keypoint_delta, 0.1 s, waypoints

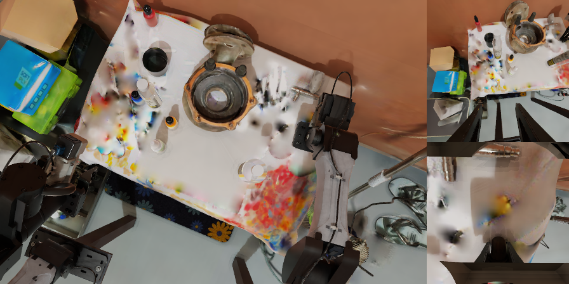R 256 956 106, 4 99 15, 96 0 -26, 26. L -247 695 23, 28 80 53, 88 1 -48, 49. Camera 972, 1 100 10, 100 -1 0

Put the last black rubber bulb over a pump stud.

R498474500505501500496501502 L500500500503501497495500501
